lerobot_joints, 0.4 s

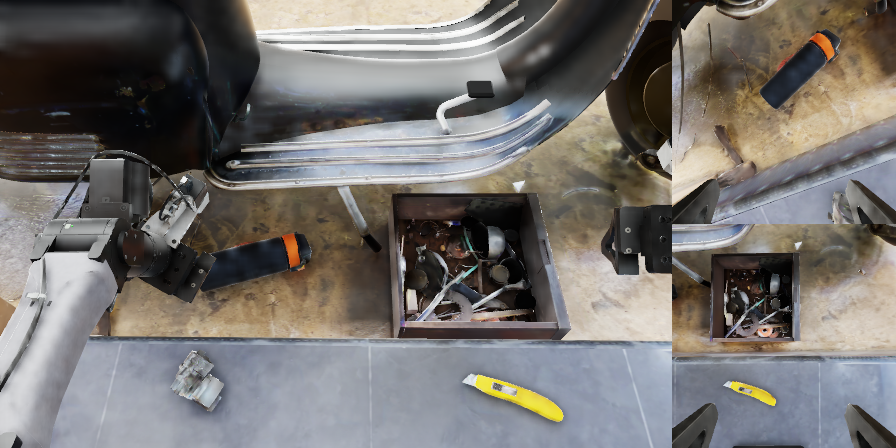R joints -13 77 98 -85 -5 -11, 274 -314 300, 44 0 -90, -1 -100 0, 92. L joints 2 80 65 -48 3 29, 335 277 152, 44 -2 -90, -43 -88 -19, 92. Camera -17 25 807, 53 2 -85, 2 -100 -2
{"right_j1.pos": -12.7, "right_j2.pos": 77.4, "right_j3.pos": 98.2, "right_j4.pos": -84.9, "right_j5.pos": -4.9, "right_j6.pos": -10.9, "right_grip.pos": 100, "left_j1.pos": 1.6, "left_j2.pos": 79.9, "left_j3.pos": 64.8, "left_j4.pos": -47.9, "left_j5.pos": 2.7, "left_j6.pos": 29.1, "left_grip.pos": 100}

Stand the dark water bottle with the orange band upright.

{"right_j1.pos": -12.7, "right_j2.pos": 77.4, "right_j3.pos": 98.2, "right_j4.pos": -84.9, "right_j5.pos": -4.9, "right_j6.pos": -10.9, "right_grip.pos": 100, "left_j1.pos": -1.1, "left_j2.pos": 87.2, "left_j3.pos": 59.2, "left_j4.pos": -33.3, "left_j5.pos": 1.3, "left_j6.pos": 39.3, "left_grip.pos": 100}
